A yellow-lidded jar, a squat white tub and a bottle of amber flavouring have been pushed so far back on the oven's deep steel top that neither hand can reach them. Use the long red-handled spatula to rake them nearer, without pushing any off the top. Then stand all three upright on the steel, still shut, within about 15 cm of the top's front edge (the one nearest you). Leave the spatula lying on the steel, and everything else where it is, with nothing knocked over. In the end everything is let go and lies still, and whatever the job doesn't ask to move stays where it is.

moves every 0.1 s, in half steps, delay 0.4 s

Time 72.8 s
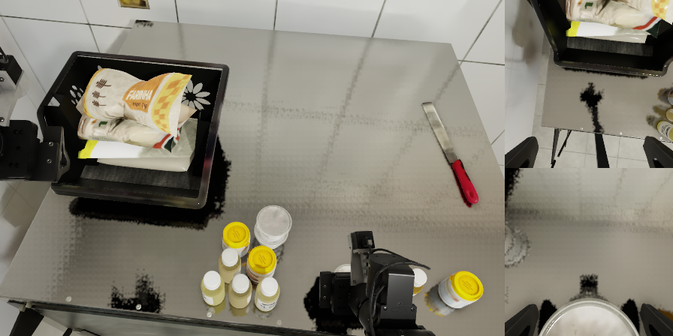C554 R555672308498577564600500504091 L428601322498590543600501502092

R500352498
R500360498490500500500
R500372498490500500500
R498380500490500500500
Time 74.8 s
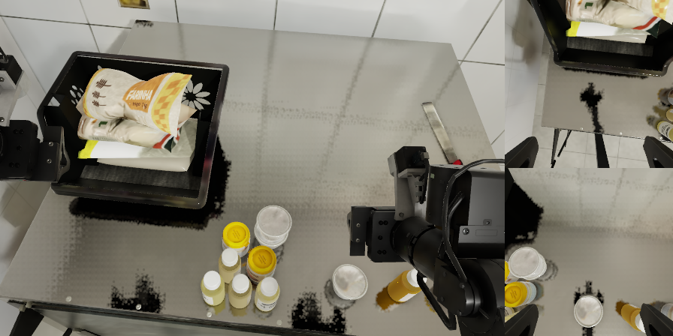C554 R555618313498575566600500503091 L428601322498590543600501502092

hold
hold
hold
hold
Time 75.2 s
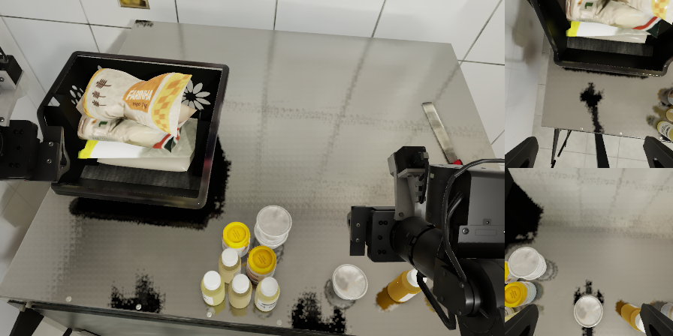C554 R555618313498575566600500503091 L428601322498590543600501502092

hold
hold
hold
hold
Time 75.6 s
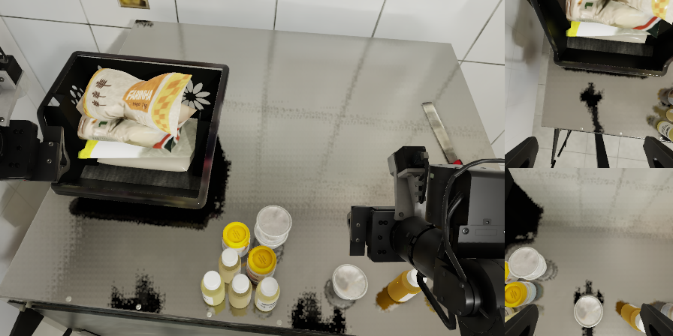C554 R555618313498575566600500503091 L428601322498590543600501502092

done
